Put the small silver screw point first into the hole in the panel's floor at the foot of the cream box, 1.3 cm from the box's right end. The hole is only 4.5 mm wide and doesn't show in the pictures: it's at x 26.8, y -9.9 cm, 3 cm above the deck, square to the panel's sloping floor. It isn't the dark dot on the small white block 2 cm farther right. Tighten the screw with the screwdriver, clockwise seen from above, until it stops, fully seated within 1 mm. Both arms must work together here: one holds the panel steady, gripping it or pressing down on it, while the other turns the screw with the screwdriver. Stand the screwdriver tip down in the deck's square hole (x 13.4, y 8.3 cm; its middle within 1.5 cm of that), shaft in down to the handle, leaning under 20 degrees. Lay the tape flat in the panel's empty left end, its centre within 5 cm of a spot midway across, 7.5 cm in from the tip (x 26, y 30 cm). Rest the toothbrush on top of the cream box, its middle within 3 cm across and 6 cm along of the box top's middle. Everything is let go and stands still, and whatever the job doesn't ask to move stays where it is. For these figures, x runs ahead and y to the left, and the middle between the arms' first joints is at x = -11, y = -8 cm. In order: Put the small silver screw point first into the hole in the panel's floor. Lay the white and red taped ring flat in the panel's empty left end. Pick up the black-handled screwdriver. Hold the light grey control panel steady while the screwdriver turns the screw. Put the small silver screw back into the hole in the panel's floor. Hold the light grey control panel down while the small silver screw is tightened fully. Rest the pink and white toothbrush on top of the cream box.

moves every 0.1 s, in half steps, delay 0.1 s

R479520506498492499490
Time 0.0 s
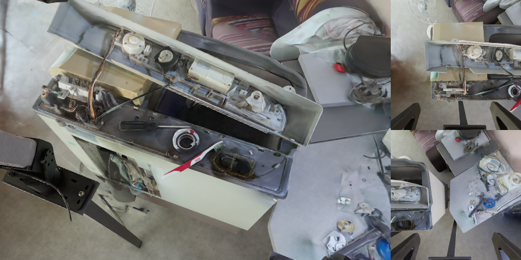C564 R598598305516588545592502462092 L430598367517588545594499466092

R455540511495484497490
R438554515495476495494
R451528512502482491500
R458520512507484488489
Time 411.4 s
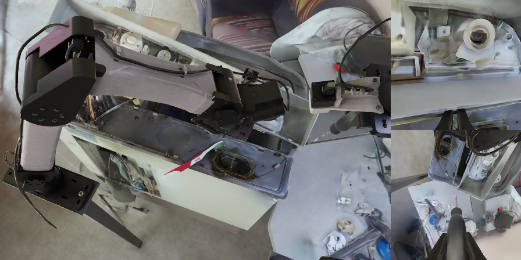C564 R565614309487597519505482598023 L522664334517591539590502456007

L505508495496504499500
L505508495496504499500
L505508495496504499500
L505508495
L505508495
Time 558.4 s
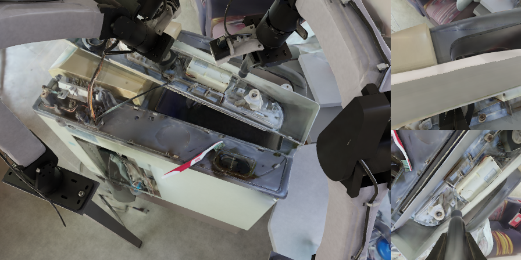C564 R528633354477596514468479592023 L480651378530585543582500443000

R501516502488530503490 L488520487491500507500
R501516502487536504490 L488520487491500507500
R500518500487540504490 L488520487491500507500
R500518500487538504490 L488520487491500507500
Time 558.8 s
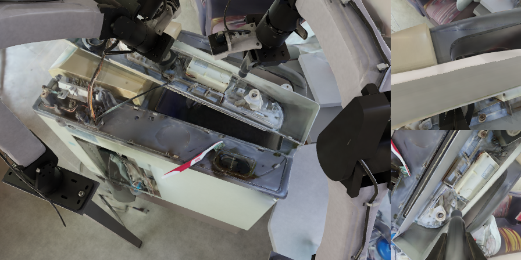C564 R528633354477596514477480595023 L480651378530585543582500443000

R501518498487534504490 L488520487491500507500
R501514498492512500490 L488520487491500507500
R501514496497492497490 L488520487492500508500
R501514496497488497490 L488520487491500507500
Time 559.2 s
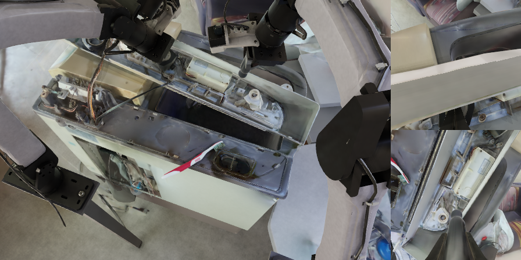C564 R528633355477596515493483598023 L480651378530585543582500443000

R501514496497488497490 L488520487491500507500
R501514496497492497490 L488520487491500507500
R501514496497492497490 L488520487491500507500
R501514496497494497490 L488520487492500508500
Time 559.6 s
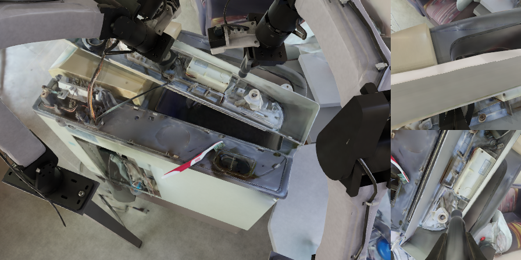C564 R528633355477596515490483598023 L480651378530585543582500443000

R503514497497494497490 L488520487491500507500
R503514497496496499490 L488520487491500507500
R503514497 L488520487491500507500
R501514496 L488520487491500507500
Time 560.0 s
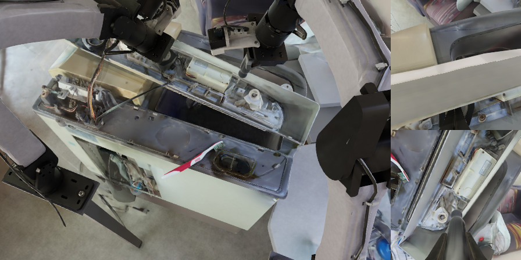C564 R528633355477596514488483598023 L480651378530585543582500443000

R501514496 L488520487491500507500
R501514496 L488520487491500507500
R501514496 L488520487491500507500
R501514496 L488520487491500507500
R501514498494508500490 L488520487491500507500
R499514498492518502490 L488520487491500507500
R500514500490526503490 L488520487491500507500
R500514500489534505490 L488520487491500507500
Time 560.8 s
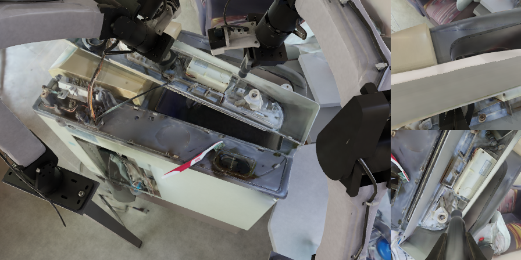C564 R528633355477596515490483598023 L480651378530585543582500443000

R500514500487536506490 L488520487491500507500
R500514500487538506490 L488520487491500507500
R500514500487540506490 L488520487491500507500
R500514500487540506490 L488520487491500507500
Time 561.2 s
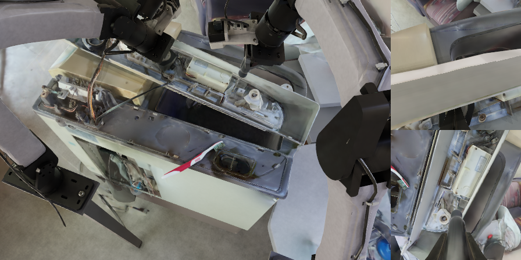C564 R529633355477596515503485599023 L480651378530585543582500443000

R499514498489532505490 L488520487491500507500
R499514498490522503490 L488520487491500507500
R499516496490516503490 L488520487491500507500
R499514496492512502490 L488520487491500507500
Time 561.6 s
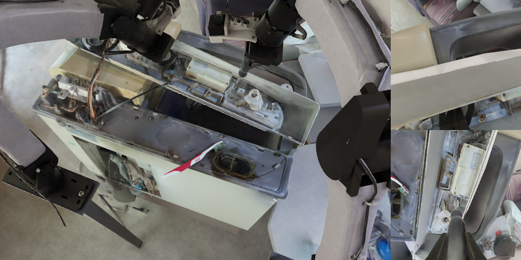C564 R529633355477596516515487598023 L480651378530585543582500443000

R499514496492510500490 L488520487492500508500
R499514496492508500490 L488520487491500507500
R499514496492508500490 L488520487491500507500
R499514496492508500490 L488520487491500507500
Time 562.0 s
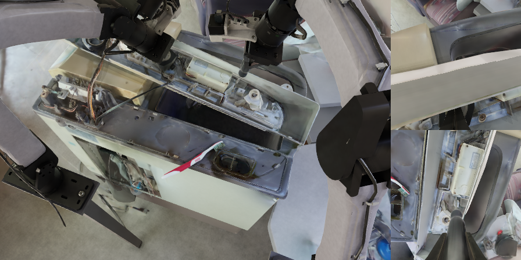C564 R529633355477596516516488598023 L480651378530585543582500443000

R499514496494508500490 L488520487491500507500
R499514496494506500490 L488520487491500507500
R501514496494508500490 L488520487491500507500
R501514496494508500490 L488520487491500507500
R501514496494506500490 L488520487491500507500
R501514498492514502490 L488520487491500507500
R501514498490520503490 L488520487491500507500
R499514498488526503490 L488520487491500507500
R498514499489530505490 L488520487491500507500
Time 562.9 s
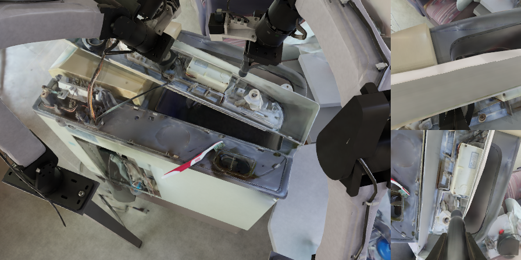C564 R529633356477596516519488597023 L480651378530585543582500443000

R498514499488524503490 L488520487491500507500
R499514496490518503490 L488520487491500507500
R499514496492514502490 L488520487491500507500
R499514496492512502490 L488520487491500507500
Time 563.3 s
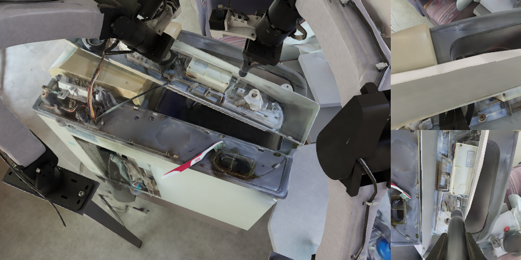C564 R529633356477596516526490596023 L480651378530585543582500443000

R499514496492510502490 L488520487491500507500
R497514497492510502490 L488520487491500507500
R497514497492508502490 L488520487491500507500
R497514497492508502490 L488520487491500507500
R497514497492508502490 L488520487491500507500
R497514497492508502490 L488520487491500507500
R497514497492508502490 L488520487491500507500
R497514497492508502490 L488520487491500507500
R497514497492508502490 L488520487491500507500
R498514494496498499490 L488520487491500507500
R498512494498490499490 L488520487491500507500
R498510492499480496490 L488520487491500507500
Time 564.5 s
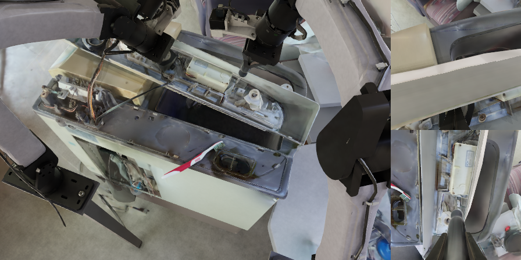C564 R529633356477596516527490596023 L480651378530585543582500443000

R498510492501472496490 L488520487491500507500
R498508492503470495490 L488520487491500507500
R500506492503470495490 L488520487491500507500
R500506492503470495490 L488520487491500507500
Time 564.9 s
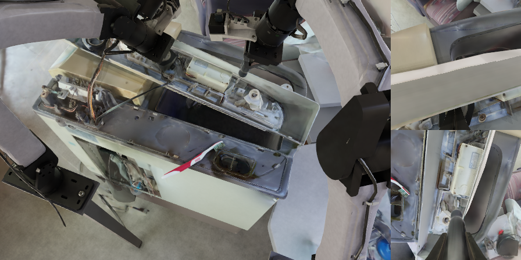C564 R529633355477596516516488598023 L480651378530585543582500443000

R500504494505470495490 L488520487491500507500
R500500494503478495490 L488520487491500507500
R500496494503486497490 L488520487491500507500
R500492494501494498490 L488520487491500507500
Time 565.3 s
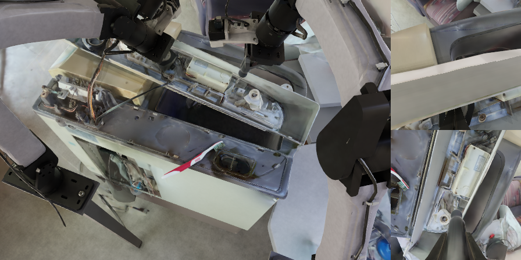C564 R529633355477596515503485599023 L480651378530585543582500443000

R502488493502496499490 L488520487491500507500
R502484491 L488520487491500507500
R503480489504500499490 L488520487491500507500
R502476485 L488520487491500507500
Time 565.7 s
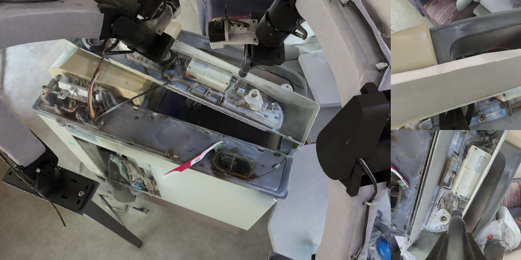C564 R529633355477596515501485599023 L480651378530585543582500443000

R503472482 L488520487491500507500
R503472482 L488520487491500507500
R505472482 L488520487491500507500
R505472482 L488520487491500507500
R506472484 L488520487491500507500
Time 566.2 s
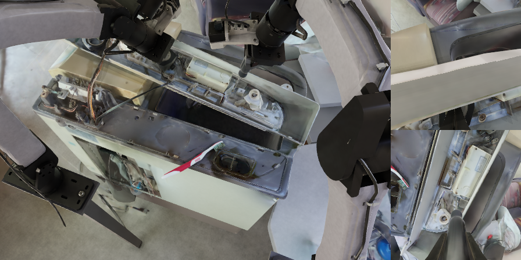C564 R529633355477596515501485599023 L480651378530585543582500443000

R506472484 L488520487491500507500
R506472484 L488520487491500507500
R504472484 L488520487491500507500
R504474484 L488520487491500507500
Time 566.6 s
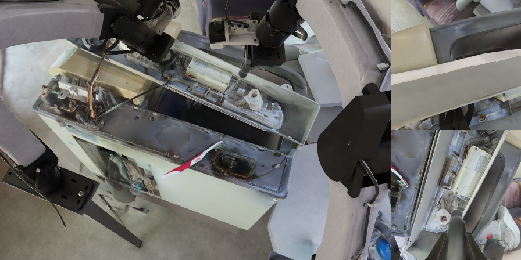C564 R529633355477596515501484599023 L480651378530585543582500443000

R504474486 L488520487491500507500
R504474486 L488520487491500507500
R503476489 L488520487491500507500
R499482498 L488520487491500507500
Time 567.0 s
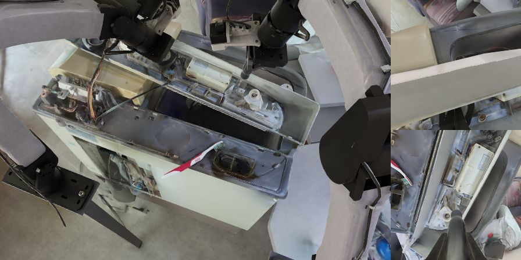C564 R530632352478597513501487599023 L480651378530585543582500443000

R494486516510500506490 L488520487491500507500
R492490525512500505490 L488520487491500507500
R491492526512500505490 L488520487491500507500
R490492524512500505490 L488520487491500507500
R493492521510500506490 L488520487491500507500
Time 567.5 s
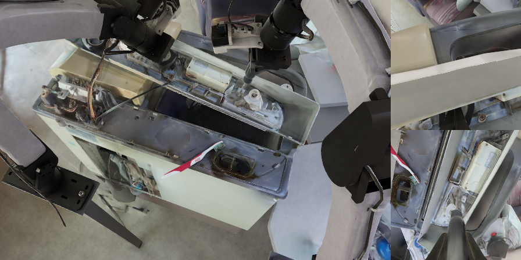C564 R530631350479597512501488599023 L480651378530585543582500443000

R492494517509500504490 L488520487491500507500
R494494510505500505490 L488520487491500507500
R495496505 L488520487491500507500
L488520487491500507500
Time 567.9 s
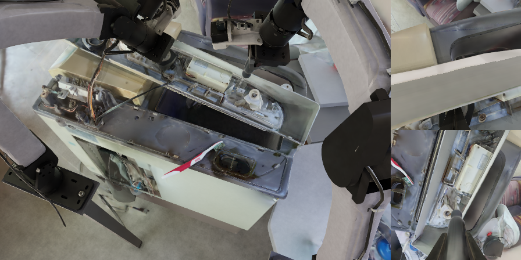C564 R530630352478596516501484599023 L480651378530585543582500443000

R495502497 L488520487491500507500
R497502497 L488520487491500507500
R498504499 L488520487491500507500
R499504498 L488520487491500507500
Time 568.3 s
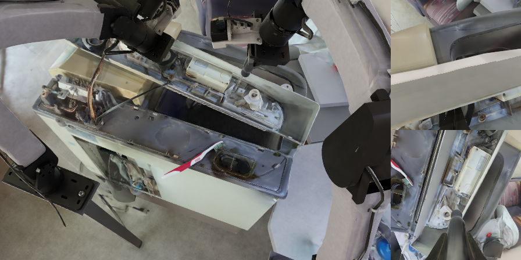C564 R529630353477596516501483599023 L480651378530585543582500443000

R499504498 L488520487491500507500
R499504498 L488520487491500507500
L488520487491500507500
L488520487491500507500
L488520487491500507500
R502502499501488498490 L488520487491500507500
R500502500505478495490 L488520487491500507500
R500502500508468492490 L488520487491500507500
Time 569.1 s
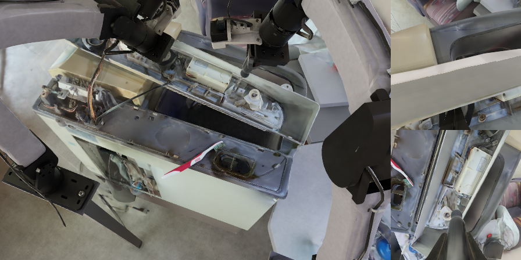C564 R529630352477596516500483599023 L480651378530585543582500442000

R500504500510462491490 L488520487491500507500
R502504501510458491490 L488520487491500507500
R502502501512456490490 L488520487491500507500
R501500504512456490490 L488520487491500507500
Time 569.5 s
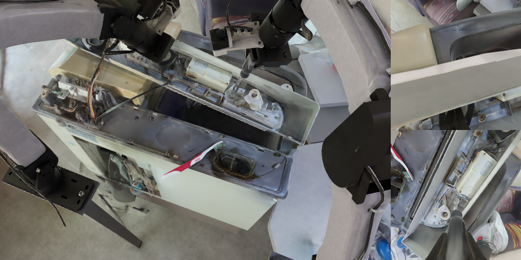C564 R529630352477596515485481597023 L480651378530585543582500442000

R501500504512456490490 L488520487491500507500
R501500504512456490490 L488520487491500507500
R501500504512454490490 L488520487491500507500
R501502504508466492490 L488520487491500507500
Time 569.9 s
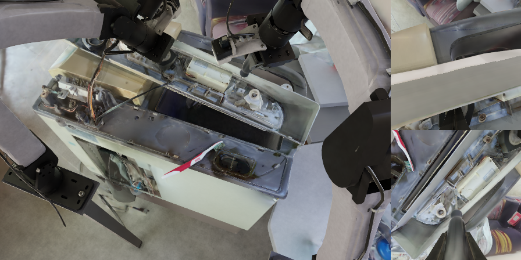C564 R529630352477596516466477591023 L480651378530585543582500442000

R501502504507476494490 L488520487491500507500
R502502506503486495490 L488520487491500507500
R502504506503490497490 L488520487491500507500
R502504506501494498490 L488520487491500507500
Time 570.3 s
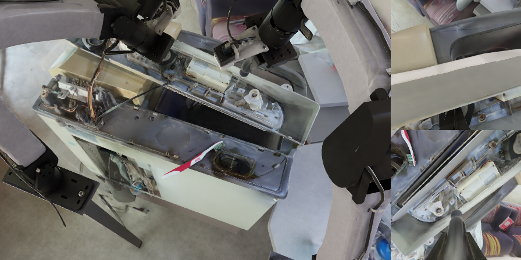C564 R529630352477596516457475587023 L480651378530585543582500442000

R502506506501494498490 L488520487491500507500
R502506506 L488520487491500507500
R500508506 L488520487492500508500
R500508506 L488520487491500507500
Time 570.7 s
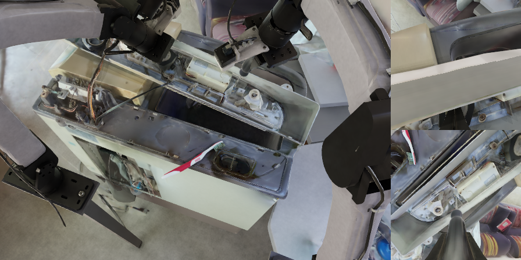C564 R529630352477596516455475586023 L480651378530585543582500442000

R500508506 L488520487491500507500
R502510506 L488520487491500507500
R502510506 L488520487491500507500
R502508506 L488520487491500507500
R501510504 L488520487491500507500
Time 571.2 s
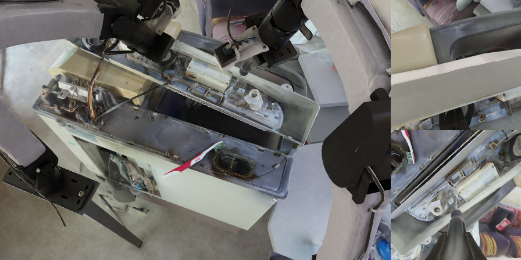C564 R529630353477596516454474585023 L480651378530585543582500442000

R501510504 L488520487491500507500
R501508504 L488520487491500507500
R501508502 L488520487491500507500
R501508502 L488520487491500507500
R501504502 L488520487491500507500
L488520487491500507500
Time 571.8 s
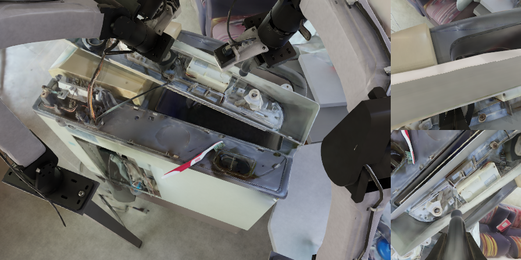C564 R529631353477596516454475585023 L480651378530585543582500442000

L488520487491500507500
L488520487491500507500
L488520487491500507500
R502498501499502498490 L488520487491500507500
R502500501 L488520487491500507500
R502502499498504499490 L488520487491500507500
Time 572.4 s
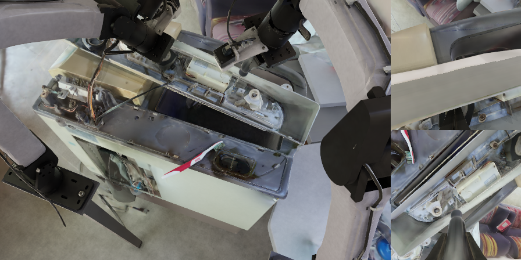C564 R529631353477596516454475585023 L480651378530585543582500442000

R501504498 L488520487491500507500
R501504498496506501490 L488520487491500507500
R502502499496506501490 L488520487491500507500
R502502499496508501490 L488520487491500507500
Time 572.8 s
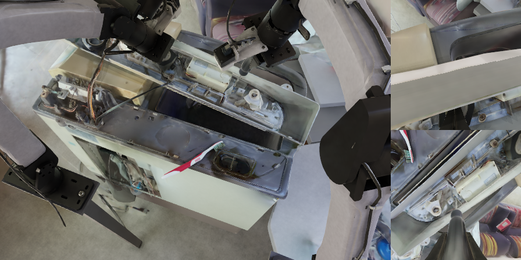C564 R529632354477596516454475585023 L480651378530585543582500442000

R499502498496508501490 L488520487491500507500
R501504496496508501490 L488520487491500507500
R501502496496508501490 L488520487491500507500
R501502496496506501490 L488520487491500507500
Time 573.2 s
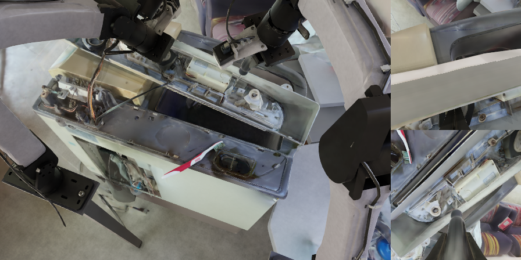C564 R529632354477596516457475587023 L480651378530585543582500442000

R501504496 L488520487491500507500
R501504496 L488520487491500507500
R501502496 L488520487491500507500
R501502496 L488520487491500507500
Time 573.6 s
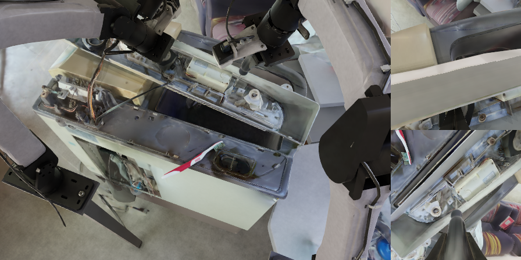C564 R529632354477596516458475587023 L480651378530585543582500442000

R501502496 L488520487491500507500
R501502496 L488520487491500507500
R501502496 L488520487491500507500
R501502496 L488520487491500507500
R501502496 L488520487491500507500
R501502496 L488520487491500507500
R501502496 L488520487491500507500
R499502496 L488520487491500507500
R499502496 L488520487491500507500
R499502496498502501490 L488520487491500507500
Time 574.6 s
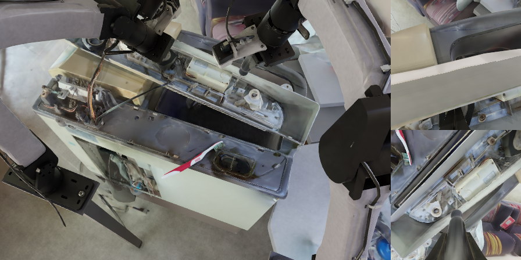C564 R529632354477596516459476588023 L480651378530585543582500442000

R499504498 L488520487492500508500
R499504498498504501490 L488520487491500507500
R499504496 L488520487491500507500
R499504496498504501490 L488520487491500507500
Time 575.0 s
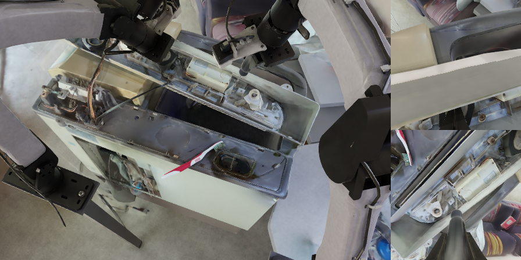C564 R529632354477596516459476588023 L480651378530585543582500442000

R499504496 L488520487492500508500
L488520487491500507500
L488520487491500507500
L488520487491500507500
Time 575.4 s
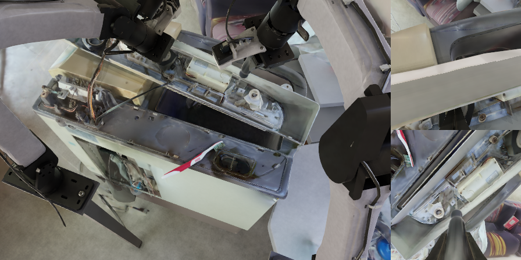C564 R529633353478596514461478589023 L480651378530585543582500442000

L488520487491500507500
L488520487491500507500
L488520487491500507500
L488520487491500507500
L488520487491500507500
L488520487491500507500
L488520487491500507500
L488520487491500507500
L488520487491500507500
L488520487491500507500
L488520487491500507500
L488520487491500507500
R498498501 L488520487491500507500
R498498501 L488520487491500507500
R496498501 L488520487491500507500
R498498499 L488520487491500507500
L488520487491500507500
L488520487491500507500
R496498501 L488520487491500507500
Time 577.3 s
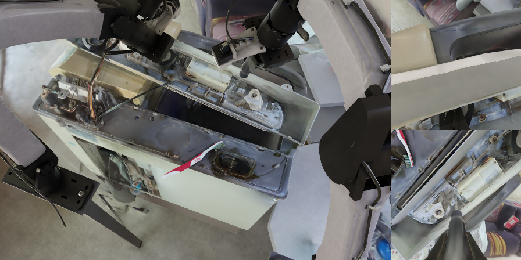C564 R529633353477596515461477589023 L480651378530585543582500442000

R498498501 L488520487491500507500
R498498501 L488520487491500507500
R496498501 L488520487491500507500
L488520487491500507500
R498498501 L488520487491500507500
L488520487491500507500
L488520487491500507500
L488520487491500507500
L488520487491500507500
R498498501499506502490 L488520487491500507500
R498498501497510503490 L488520487491500507500
R496498499500498500490 L488520487491500507500
R496498499504484499490 L488520487491500507500
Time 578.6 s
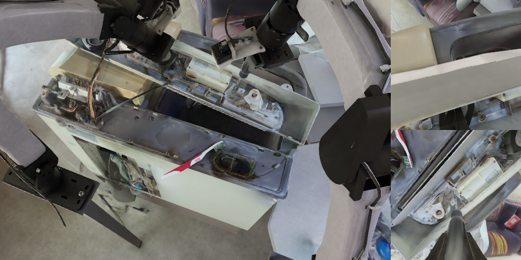C564 R529633353478596515463478590023 L480651378530585543582500442000

R496498499502494499490 L488520487491500507500
R496498499497508503490 L488520487491500507500
R496498501499504502490 L488520487491500507500
R496498501501496502490 L488520487491500507500
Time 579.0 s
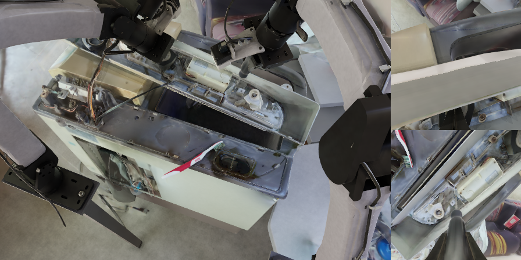C564 R529633353478596515463478590023 L480651378530585543582500442000

R498498499500494500490 L488520487491500507500
R498498499 L488520487491500507500
L488520487491500507500
L488520487491500507500
L488520487491500507500
R498498501 L488520487491500507500
L488520487491500507500
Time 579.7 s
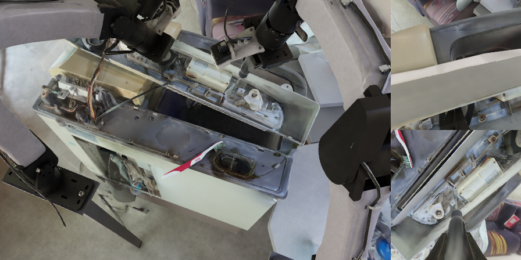C564 R529633353478596515462477590023 L480651378530585543582500442000

L488520487491500507500
L488520487491500507500
R501504498 L488520487491500507500
R501506498 L488520487491500507500
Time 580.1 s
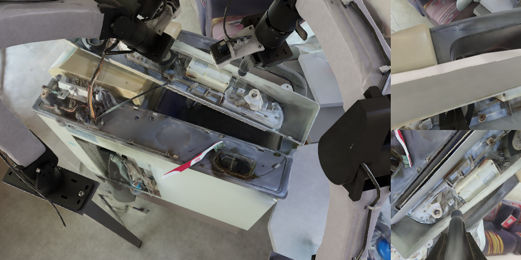C564 R528632354478596516460476589023 L480651378530585543582500442000

R502506499 L488520487491500507500
R500506500 L488520487491500507500
R501506502 L488520487491500507500
R502506501 L488520487491500507500
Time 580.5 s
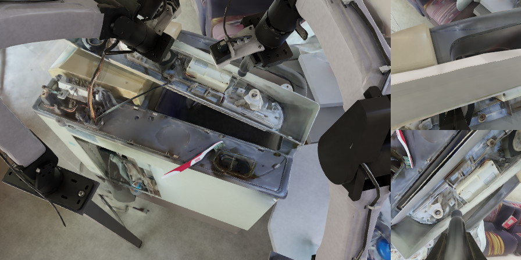C564 R528632353477596515460477589023 L480651378530585543582500442000

R502504501 L488520487491500507500
L488520487491500507500
L488520487491500507500
L488520487491500507500
L488520487491500507500
L488520487491500507500
R502500499 L488520487491500507500
L488520487491500507500
R502500499 L488520487491500507500
R502500501 L488520487491500507500
R504500501 L488520487491500507500
L488520487492500508500
L488520487491500507500
L488520487491500507500
L488520487491500507500
L488520487491500507500
L488520487491500507500
L488520487491500507500
L488520487491500507500
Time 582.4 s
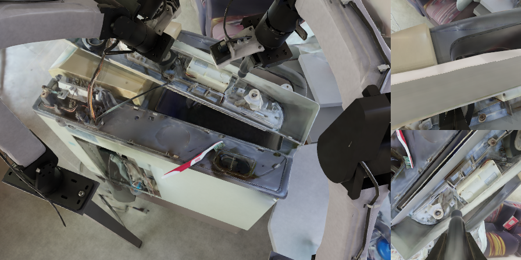C564 R528632353477596514461477589023 L480651378530585543582500442000

L488520487491500507500
L488520487491500507500
L488520487491500507500
L488520487491500507500
L488520487491500507500
L488520487491500507500
R500500500500504500490 L488520487491500507500
R500500500500506500490 L488520487491500507500
R502500499499508502490 L488520487491500507500
R502500499499510502490 L488520487491500507500
R502502499499510502490 L488520487491500507500
R502502499498508501490 L488520487492500508500
R500502500498506501490 L488520487491500507500
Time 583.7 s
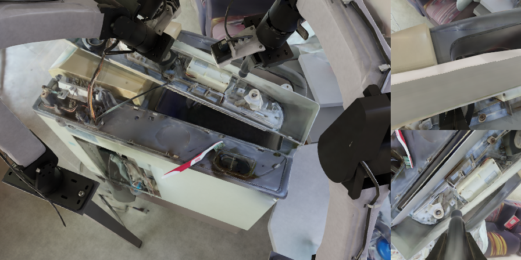C564 R529632353477596514462478590023 L480651378530585543582500442000

R499502498 L488520487491500507500
L488520487491500507500
L488520487491500507500
L488520487491500507500
